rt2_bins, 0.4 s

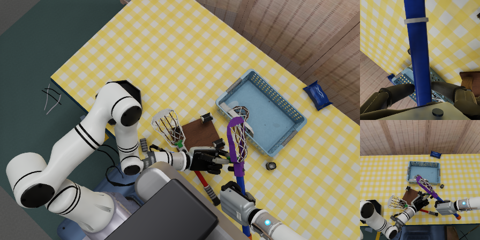R 327 -178 207, 60 -13 -79, -46 75 -47, 21, tips -10 80 127, -9 126 135, -15 89 80, -33 88 75, -52 93 72. L 372 -82 228, 37 -76 54, 59 -26 -76, 14, tips -7 82 127, -5 121 134, 5 90 80, 22 91 75, 41 97 72. Camera 210 -18 1110, 17 16 -97, 67 -74 0

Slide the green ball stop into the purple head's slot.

0 128 127 128 127 127 128 255 128 128 128 128 128 128 128 128 128 128 128 128 128 128 128 121 134 125 145 143 146 255 128 128 128 128 128 128 128 128 128 128 128 128 128 128 128
